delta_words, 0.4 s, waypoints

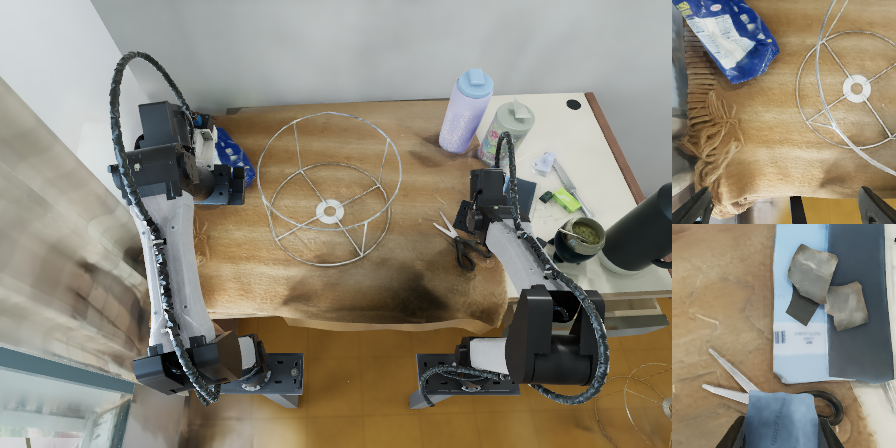R 315 817 449, 24 85 47, 91 -3 -42, 45. L -231 604 406, 2 87 49, 100 0 -3, 93. Camera 914, -2 88 48, 100 2 0

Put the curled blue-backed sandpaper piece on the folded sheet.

R right 118 down 3 away 102 tipaway 4 cw 18 tipright 2 close 3 L right 0
